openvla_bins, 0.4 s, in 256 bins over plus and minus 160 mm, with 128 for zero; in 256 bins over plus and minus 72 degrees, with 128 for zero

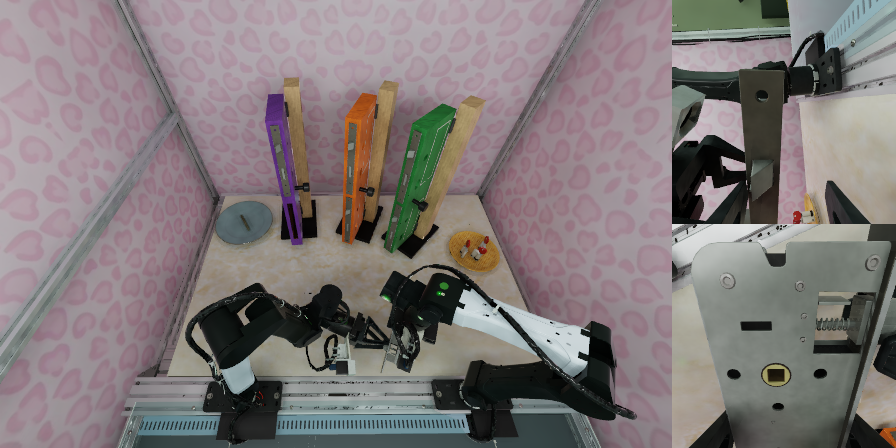R 186 271 731, -3 54 84, -93 -32 17, 68. L 120 309 729, 92 38 -12, -12 56 82, 49. Camera 883, 0 -63 -78

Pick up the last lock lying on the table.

127 128 129 128 128 128 74 127 119 127 131 128 124 135
